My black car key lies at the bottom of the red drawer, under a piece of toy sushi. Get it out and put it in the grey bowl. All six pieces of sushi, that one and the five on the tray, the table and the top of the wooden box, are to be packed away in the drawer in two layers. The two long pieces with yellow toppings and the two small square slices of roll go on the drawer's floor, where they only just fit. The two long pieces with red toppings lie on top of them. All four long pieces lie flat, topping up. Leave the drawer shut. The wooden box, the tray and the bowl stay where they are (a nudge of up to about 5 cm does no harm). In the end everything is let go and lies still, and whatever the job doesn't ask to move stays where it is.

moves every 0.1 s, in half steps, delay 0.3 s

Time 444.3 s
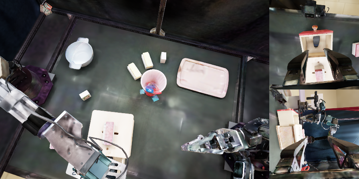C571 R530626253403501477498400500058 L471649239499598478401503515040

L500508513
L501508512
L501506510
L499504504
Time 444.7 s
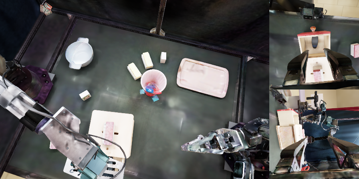C571 R530626253403501477498400500058 L470649239498597476401502515040

L499504502
hold
hold
L499518498513500500500
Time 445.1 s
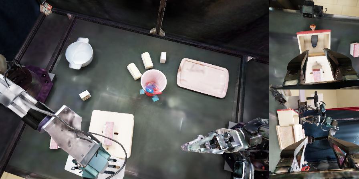C571 R530626253403501477498400500058 L470650240498597476401501514040

L499538496525502501500
L497564490536504502500
L494578481538506501500
L497580482525504501500
L500576487512504499500
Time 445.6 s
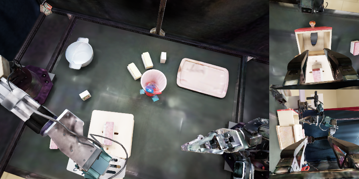C571 R530626253403501477498400500058 L470654242497599485401499514040

L504566491
L501562496
L498546499
L498528499
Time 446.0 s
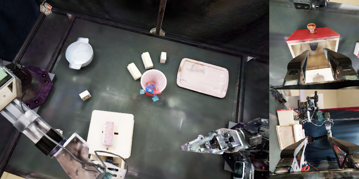C571 R530626253403501477498400500058 L470666239496600498401496516040

L498518499
L498514499
L498514499
L498514499
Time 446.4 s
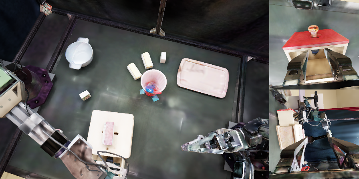C571 R530626253403501477498400500058 L470671239497600498401497516040

L498510499
L497504497
L497502497
hold
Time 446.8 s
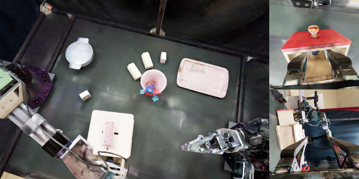C571 R530626253403501477498400500058 L470672239496600499401496516040

hold
hold
hold
L500512500
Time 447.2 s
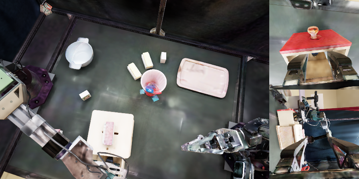C571 R530626253403501477498400500058 L470672239496600499401496516040

L501524502
L501530502
L500532500
L501520502
L499510502
L499502502500500500477
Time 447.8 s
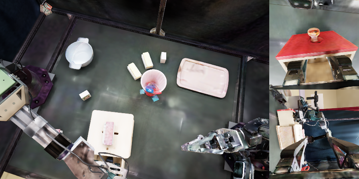C571 R530626253403501477498400500058 L470676239496600499401496516040

L501500502500500500477
L500500500500500500487
L500500500500500500487
L501500502500500500487
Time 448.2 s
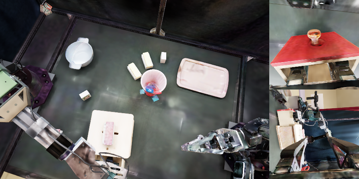C571 R530626253403501477498400500058 L470678239496600499401496516032

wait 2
L500490500
L499482498
L502478493
L502472487
L506472477
L505474476
L507468481
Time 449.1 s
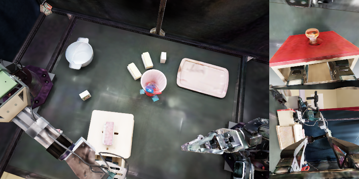C571 R530626253403501477498400500058 L469677240495600501401495516031

L508462491
L508444491
L510426491
L509410489496500495490
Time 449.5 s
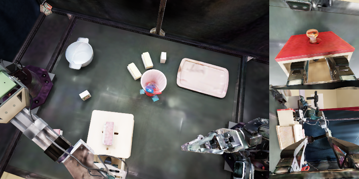C571 R530626253403501477498400500058 L469675238495600501401495516031

L509402489494500495490
L509400489494500493490
L507400490494500493490
L507400494494498493490
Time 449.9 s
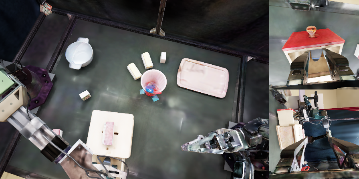C571 R530626253403501477498400500058 L469667238493600502402493516031

L505400496494498493490
L498398521494488493490
L489394547496478493490
L478398588496464493490
